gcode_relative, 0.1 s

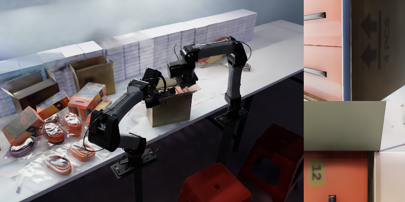R 163 -86 191, 38 -25 -89, -24 -96 17, 35. L 140 126 199, 50 -51 -70, -73 19 -66, 2. Camera -685 662 884, 69 -44 -58, -54 -84 0

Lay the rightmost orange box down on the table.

T1 G91 G1 X-1.4 Y-0.2 Z-3.6 A-0.2 B0.8 C-0.3 S33.8
T2 G91 G1 X-0.1 Y-0.6 Z0.0 A0.0 B0.0 C0.0 S0.0
